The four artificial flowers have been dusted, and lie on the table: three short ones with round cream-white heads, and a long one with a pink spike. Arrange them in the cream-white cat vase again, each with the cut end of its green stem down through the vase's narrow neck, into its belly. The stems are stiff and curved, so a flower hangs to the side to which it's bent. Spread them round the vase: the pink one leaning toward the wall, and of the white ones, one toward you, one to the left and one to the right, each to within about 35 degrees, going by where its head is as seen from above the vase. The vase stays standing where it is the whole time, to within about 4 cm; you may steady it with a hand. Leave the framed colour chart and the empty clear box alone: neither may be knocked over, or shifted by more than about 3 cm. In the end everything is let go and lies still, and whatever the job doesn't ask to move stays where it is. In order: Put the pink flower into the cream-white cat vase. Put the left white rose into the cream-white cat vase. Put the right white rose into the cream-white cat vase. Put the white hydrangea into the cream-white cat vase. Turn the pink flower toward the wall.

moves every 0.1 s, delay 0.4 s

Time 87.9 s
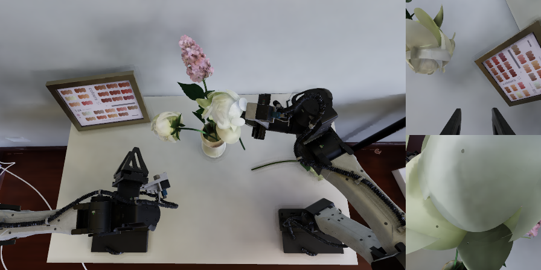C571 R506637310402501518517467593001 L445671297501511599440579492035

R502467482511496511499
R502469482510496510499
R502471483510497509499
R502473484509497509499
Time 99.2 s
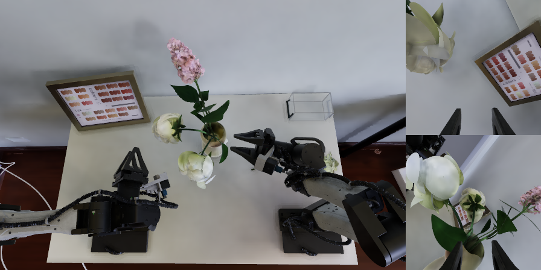C571 R513668301403483518524434571035 L445671297501511599440579492035

R518515521473519506500
R518518521473519507500
R517519519473519507500
R518520517473519507500
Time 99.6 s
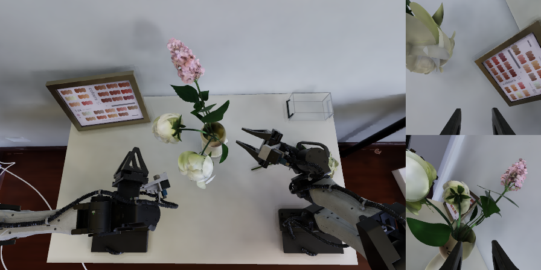C571 R519667307410484541543455578035 L445671297501511599440579492035

R519519516474519507500
R521521516474519507500
R521523515474519507500
R521523514475519508500
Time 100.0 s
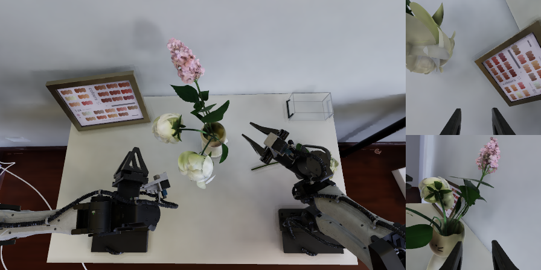C571 R523668311419487557558474577035 L445671297501511599440579492035

R521521512476519508500
R522519511477520508500
R523516510478520509500
R523512509479520509500
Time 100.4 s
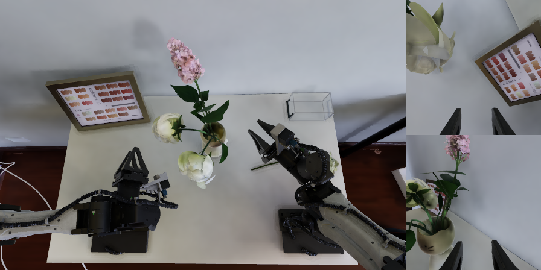C571 R529671315433496574574499567035 L445671297501511599440579492035

R523509508480520509500
R523509506481520509500
R523510504481520509500
R524511503481520509500
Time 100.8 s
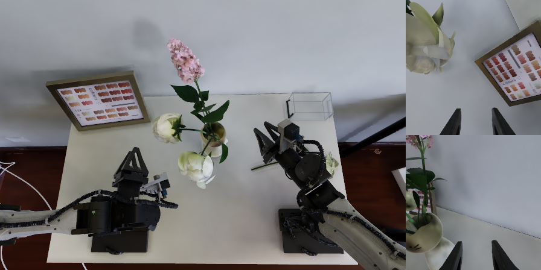C571 R535678317447509584584519551035 L445671297501511599440579492035

R524510502481520510500
R524510500481521510500
R523510498482521509500
R523511497482521509500
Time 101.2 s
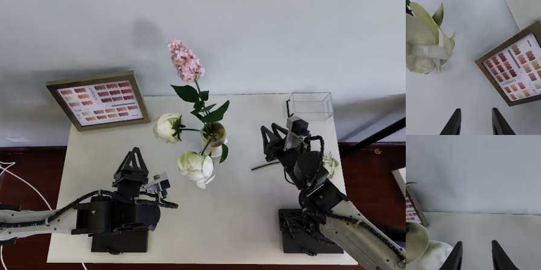C571 R542682318462522590589535529035 L445671297501511599440579492035

R523512496482521509500
R523513495482521508500
R523514494481521508500
R523515492481521507500
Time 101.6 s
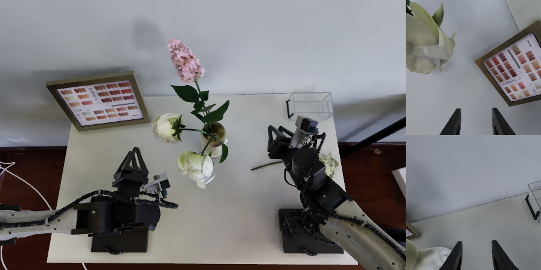C571 R548685318477535591588547504035 L445671297501511599440579492035

R523514491481521507500
R525514490482522507500
R525514489482523507500
R524514487482523506500
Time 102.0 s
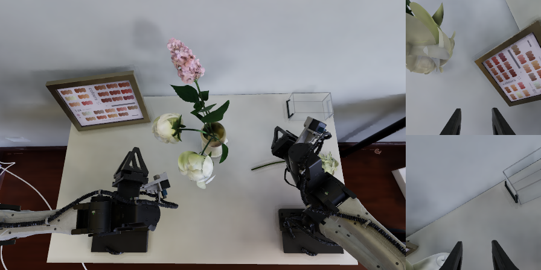C571 R553689317490549586581554478035 L445671297501511599440579492035

R523513487481523506500
R523513486481523506500
R523513484481522506500
R520514481481521506500
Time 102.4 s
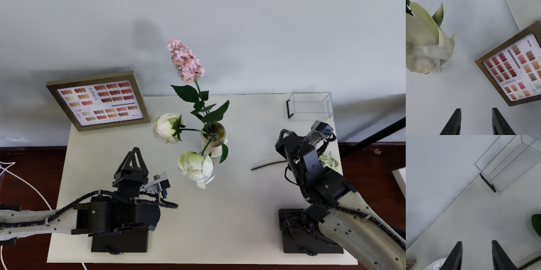C571 R558693314501563577569555453035 L445671297501511599440579492035

R517513480481520507500
R515512480480520507500
R515513479480521507500
R514513477479521507500
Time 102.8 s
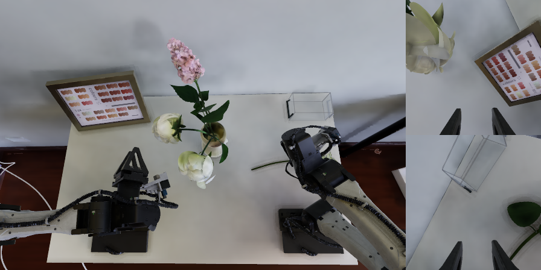C571 R565698312513576563552549430035 L445671297501511599440579492035

R513513475479520508500
R512512475479520508500
R511510474479520508500
R507507478483514505500
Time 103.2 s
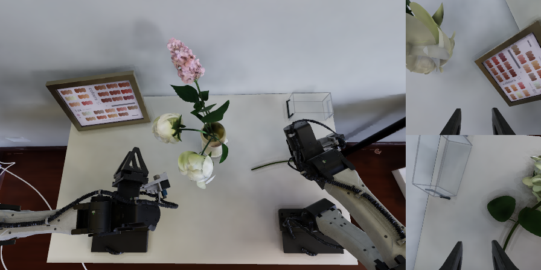C571 R569701309519585549534542416035 L445671297501511599440579492035

R506506478484512505500
R506505479484511504500
R507505479484512504500
R504504481486508503500
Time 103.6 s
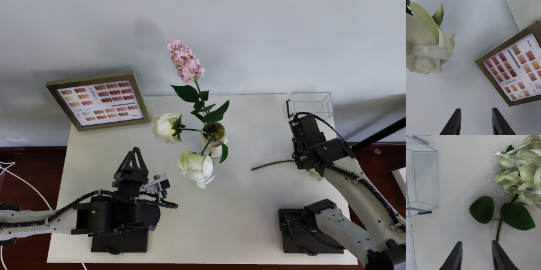C571 R573705305520593530509529405035 L445671297501511599440579492035

R504503481486508503500
R504502481486508503500
R505503480485510504500
R505503479485510504500
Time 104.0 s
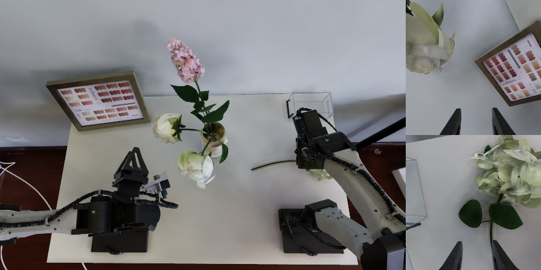C571 R574707303519596519496520402035 L445671297501511599440579492035

R503501481487506503500
R501499483489503502500
R500498485491501501500
R501498486491501501500
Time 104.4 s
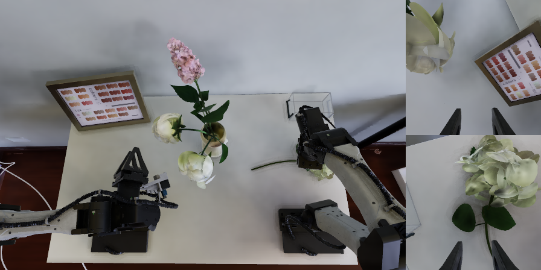C571 R575708301517598511486514402035 L445671297501511599440579492035

R501498486491500501500
R501498486491500500500
R501498487492500500500
R501499488493499500500
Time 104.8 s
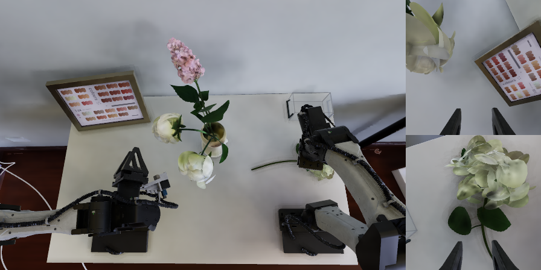C571 R576709300515599508482510402035 L445671297501511599440579492035

R501500490495499500500
R501500493497499500500
R501500497
hold
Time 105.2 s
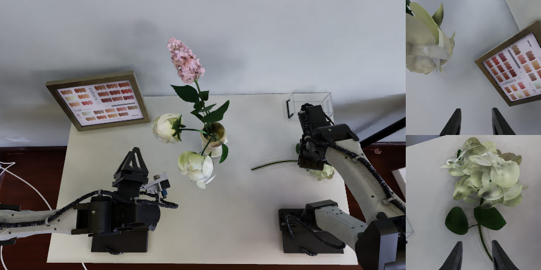C571 R576708298515599503481506402035 L445671297501511599440579492035

hold
hold
hold
R501507502499500500500
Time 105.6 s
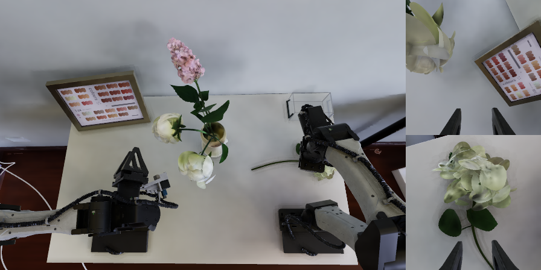C571 R576708296515599500481502402035 L445671297501511599440579492035

R502515504497501500500
R503524504496501501500
R503530506496500501500
R503532504
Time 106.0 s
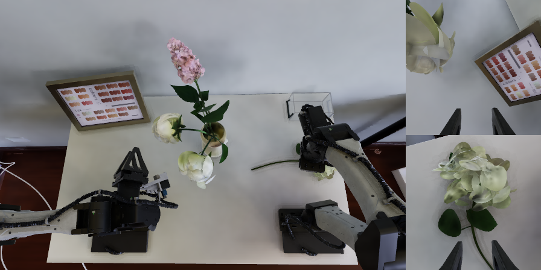C571 R576708296515599499482502402035 L445671297501511599440579492035

R502532504
R502528504
R502524505
R501519505503500501500
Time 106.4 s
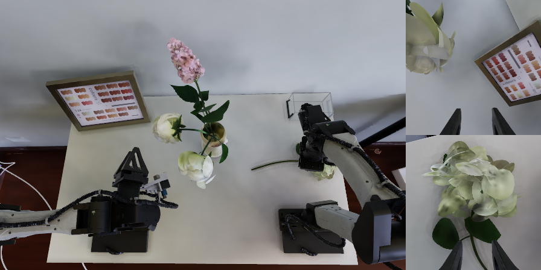C571 R577714296515599493481495402035 L445671297501511599440579492035

R501517504
R500513503
R500510501
R500507500
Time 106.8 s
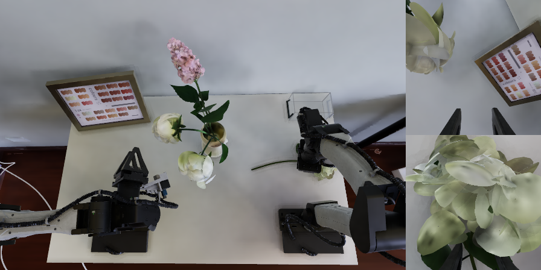C571 R578721296515599492481494402035 L445671297501511599440579492035

R500507499
R500507498500500500492
R500507498500500500492
R500506498500500500489
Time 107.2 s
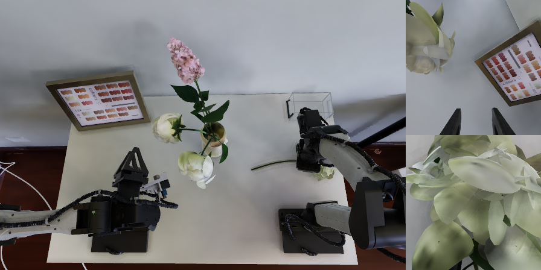C571 R579723297514599493481496402035 L445671297501511599440579492035

R500504500500500500493
R500502501501500500489
R500501501500500500492
R500501500500500500491
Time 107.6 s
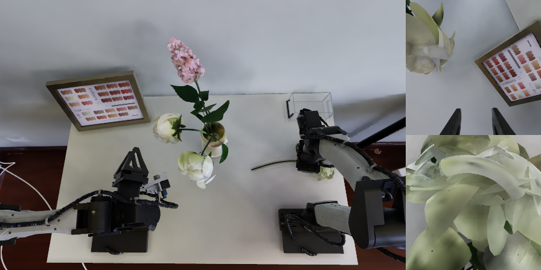C571 R579724297514599493481496402026 L445671297501511599440579492035

R500500499500500500495
R500500499500500500495
hold
R500500499500500500494
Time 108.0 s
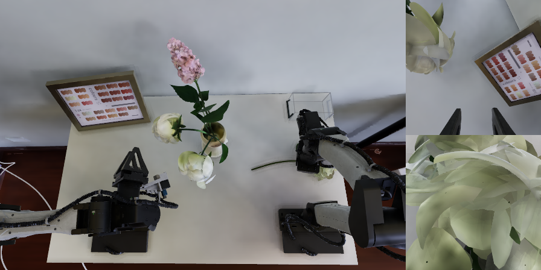C571 R579725297514599494481496402012 L445671297501511599440579492035

hold
hold
hold
R500492500
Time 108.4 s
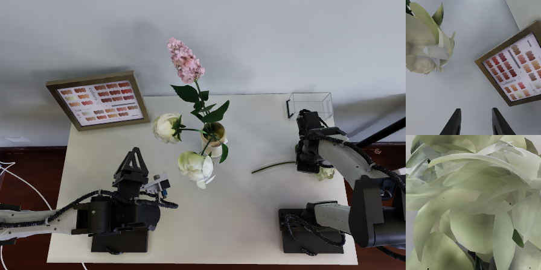C571 R579725297514599494481496402003 L445671297501511599440579492035

R500485500
R498471503503498499500
R495458506506496497500
R490448513511491495500
R487445513513488492500
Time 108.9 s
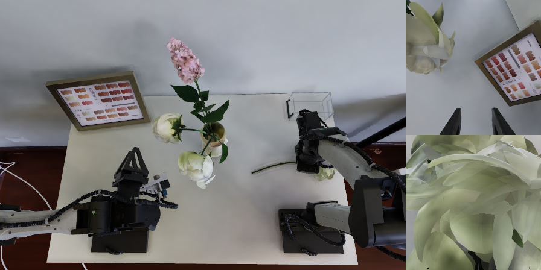C571 R579725297514599494481496402000 L445671297501511599440579492035

R487446512515487490500
R488446513517488489500
R489446514519489488500
R489445516520489488500
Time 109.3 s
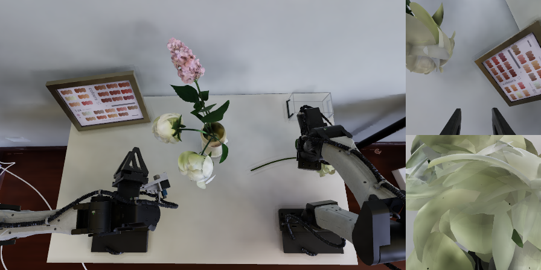C571 R577716299514599501486503401000 L445671297501511599440579492035

R489444517521489488500
R489443518522489488500
R488442518524489489500
R488441519525489489500
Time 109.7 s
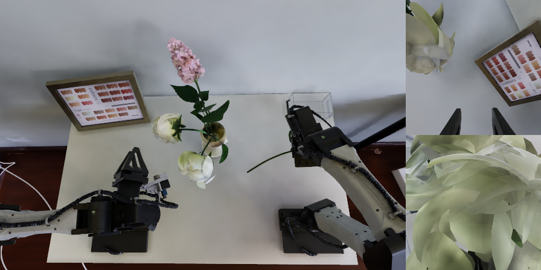C571 R570702303518596520504520402000 L445671297501511599440579492035

R487440518525489489500
R486438519525488489500
R484436518526488489500
R484434517527488489500
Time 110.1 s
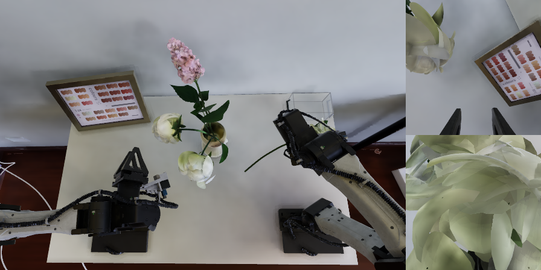C571 R562686308521588543524539411000 L445671297501511599440579492035

R482432516528488490500
R481429516528488491500
R478426516529488492500
R476423514530488493500
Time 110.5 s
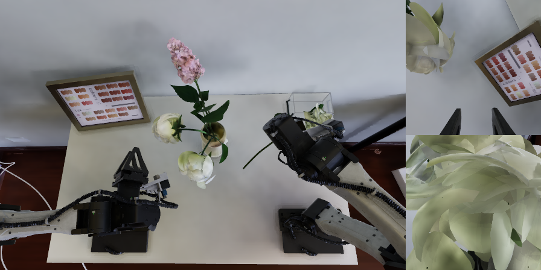C571 R556673312520576562541551425000 L445671297501511599440579492035

R474422512530488493500
R474420510530489494500
R473416508531489494500
R471414505531490495500
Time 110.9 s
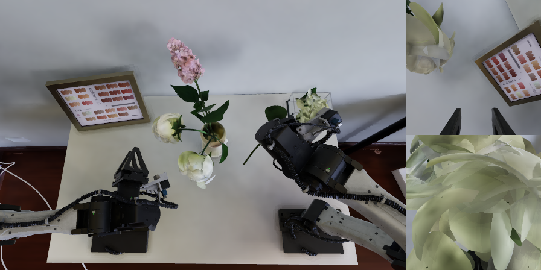C571 R548659314514560578559559444000 L445671297501511599440579492035

R470412502530490495500
R481429501523495499500
R481429500523495499500
R488447501517498500500
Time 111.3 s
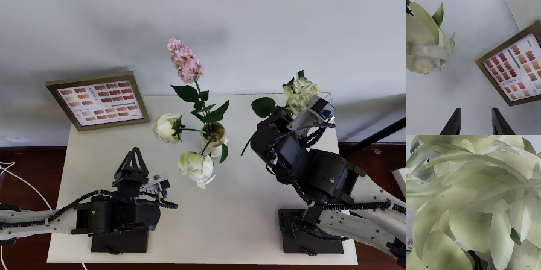C571 R538643316504541591573561469000 L445671297501511599440579492035

R491458500513499502500
R498467500509501505500
R500471499507502507500
R501473499506502508500
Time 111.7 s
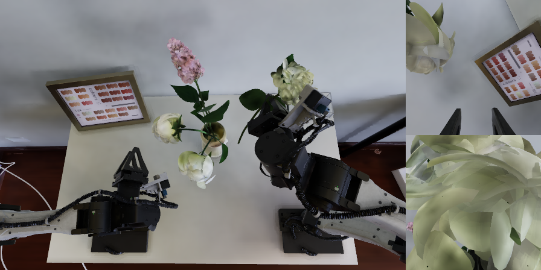C571 R530628316496522597580559490000 L445671297501511599440579492035

R501475499506502508500
R501480499505501507500
R501488499503501505500
R500493499502500503500
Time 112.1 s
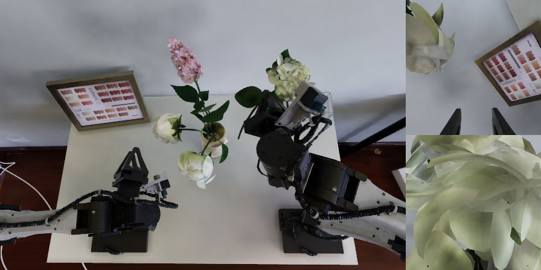C571 R529624317495518598582557494000 L445671297501511599440579492035

R500496499
hold
hold
hold
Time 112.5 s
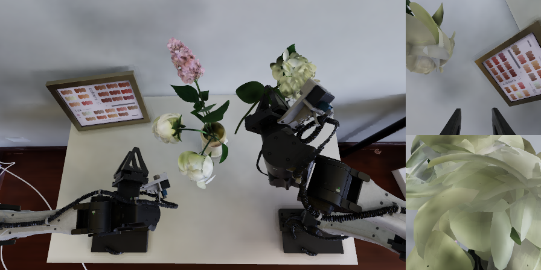C571 R529619317495513599579562495000 L445671297501511599440579492035

hold
R495502502500499499500
R489504505502498498500
R481506509503496497500
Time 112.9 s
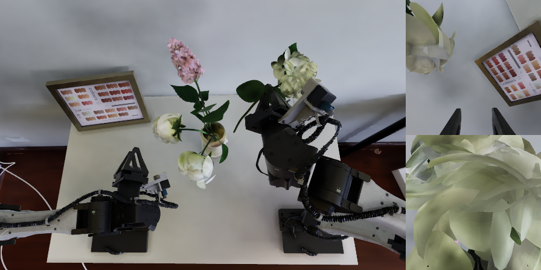C571 R529618316495512599578563496000 L445671297501511599440579492035

R473511512504494496500
R465519515505493494500
R460522516506491493500
R464524513506492495500
R470523510506492497500
R482524505505494499500
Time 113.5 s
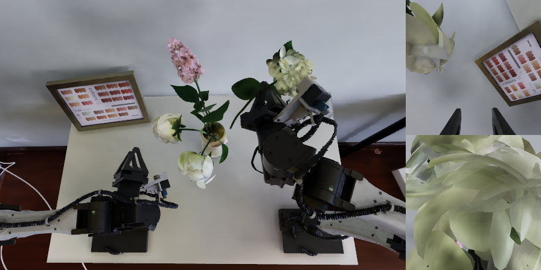C571 R526617318494509599578563499000 L445671297501511599440579492035

R489526500504496501500
R495530496504497502500
R499532493504497504500
R503533489504497506500
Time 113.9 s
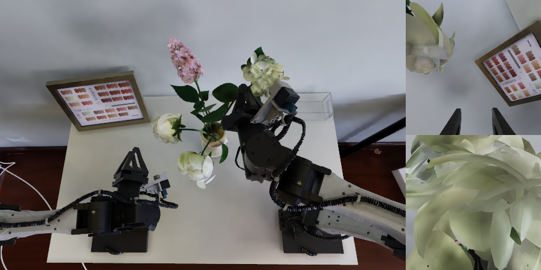C571 R517624321489505599582557506000 L445671297501511599440579492035

R507531487505498508500
R507530487505499509500
R507529489505499509500
R504528491505500509500
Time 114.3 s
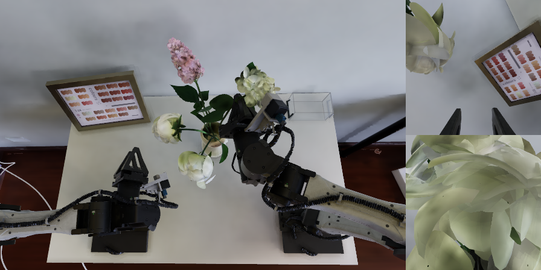C571 R515637320487502599582556510000 L445671297501511599440579492035

R502527494505500509500
R498532497504500508500
R496537499502500507500
R497528499502499506500
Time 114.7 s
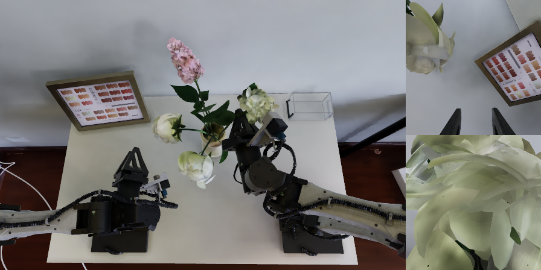C571 R517648316485498599579560513000 L445671297501511599440579492035

R497523500501499507500
R497520501500499507500
R496523501499499505500
R496525501498499504500
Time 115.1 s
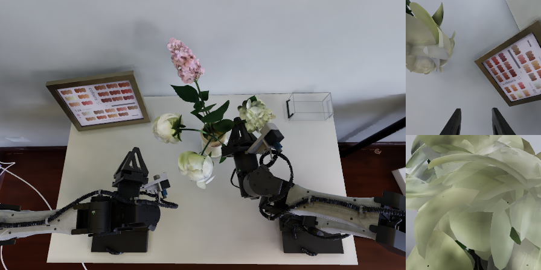C571 R516659315486494599576563514000 L445671297501511599440579492035

R498519500498498503500
R498518500498498503500
R499517500498498502500
R497520500
